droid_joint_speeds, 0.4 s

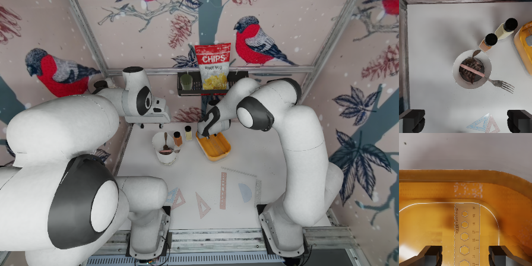R joints 40 37 -9 -118 13 154 41, 501 -14 37, 0 1 -100, 42 -91 -1, 44. L joints 0 -38 -1 -158 -1 119 45, 331 296 322, -1 0 -100, -2 -100 0, 78. Camera -210 69 894, 65 0 -76, -1 -100 -1

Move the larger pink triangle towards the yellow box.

[0.04, -0.22, -0.05, -0.07, -0.06, -0.15, 0.04, 0.45, 0.00, 0.00, 0.00, 0.00, 0.00, 0.00, 0.00, 0.00]
